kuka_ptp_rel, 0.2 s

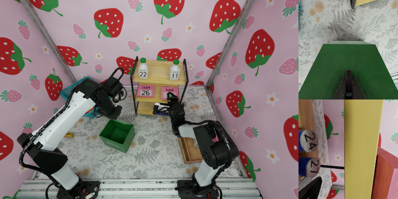R joints 17 102 41 54 11 -88, 471 -191 162, 99 11 -11, 11 0 99, 84. L joints -34 102 113 -91 -3 -13, 290 117 239, 16 -6 -99, -36 -93 -1, 9. Camera -52 -59 791, 63 0 -77, -1 -100 0

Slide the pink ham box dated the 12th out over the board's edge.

R: PTP_REL {A1 0.63, A2 0.88, A3 -1.30, A4 1.46, A5 0.64, A6 -0.12}
R: GRIP(84.3)
L: GRIP(2.4)
